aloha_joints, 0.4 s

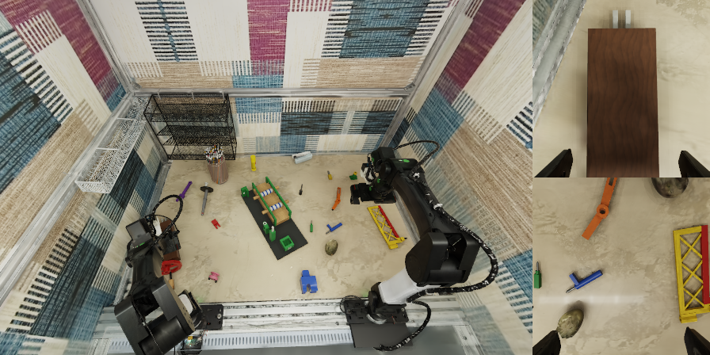R joints -2 91 86 -73 -1 -2, 327 -315 189, 20 0 -98, -1 -100 0, 94. L joints 34 66 31 -25 8 12, 236 439 70, 48 17 -86, 35 -94 1, 82. Camera -111 61 889, 62 -2 -78, -3 -100 0
[0.593, 1.154, 0.546, -0.429, 0.140, 0.201, 0.87, -0.030, 1.582, 1.500, -1.268, -0.010, -0.030, 1.00]

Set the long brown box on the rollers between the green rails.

[0.597, 1.183, 0.534, -0.385, 0.129, 0.183, 0.87, -0.030, 1.582, 1.500, -1.268, -0.010, -0.030, 1.00]
